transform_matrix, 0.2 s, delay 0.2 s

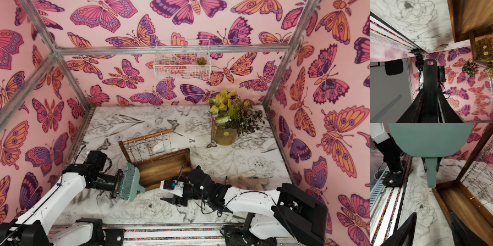R 141 33 139, 16 91 -39, 98 -11 14, 57. L 147 140 165, -5 -90 -43, 98 -12 16, 23. Camera -121 -51 885, 63 0 -77, -2 -100 -1
right matrix: -0.085 0.983 0.160 0.141 0.406 -0.113 0.907 0.033 0.910 0.142 -0.390 0.139; gripper: 0.057
left matrix: 0.195 0.980 -0.046 0.147 0.411 -0.124 -0.903 0.140 -0.891 0.157 -0.427 0.165; gripper: 0.023

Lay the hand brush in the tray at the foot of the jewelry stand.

right matrix: -0.116 0.978 0.172 0.142 0.300 -0.131 0.945 0.055 0.947 0.161 -0.278 0.157; gripper: 0.056
left matrix: 0.179 0.982 -0.067 0.142 0.316 -0.122 -0.941 0.127 -0.932 0.147 -0.332 0.182; gripper: 0.000
